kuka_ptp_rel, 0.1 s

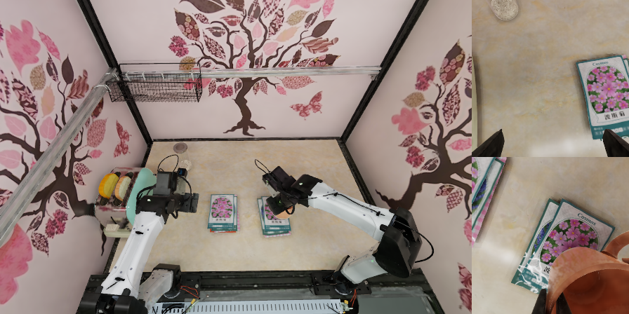R joints 44 87 70 -54 5 14, 252 -82 132, 28 16 -95, 49 -87 0, 10. L joints -6 59 52 -48 4 4, 268 270 166, 55 -10 -83, -18 -98 1, 91. Camera -129 73 881, 65 -1 -76, -2 -100 -1

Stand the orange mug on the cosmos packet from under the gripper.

R: PTP_REL {A1 -0.06, A2 0.14, A3 -0.75, A4 0.82, A5 -0.09, A6 0.11}
R: GRIP(0.0)
L: GRIP(91.9)
